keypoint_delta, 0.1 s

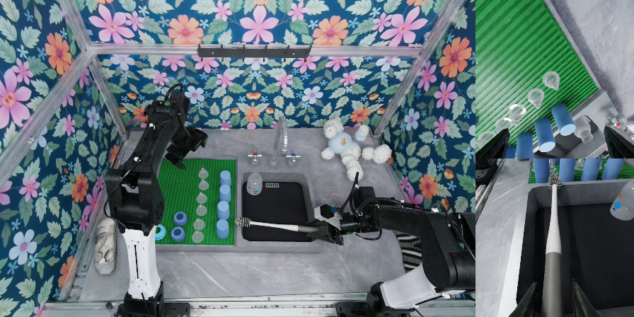R 246 783 352, -87 49 9, 11 0 99, 35. L -141 674 561, 19 96 21, 59 -28 75, 95. Camera 856, 1 77 63, 100 -1 0

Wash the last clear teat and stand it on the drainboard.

R500500500499498498501498506 L500500500503499503497501497
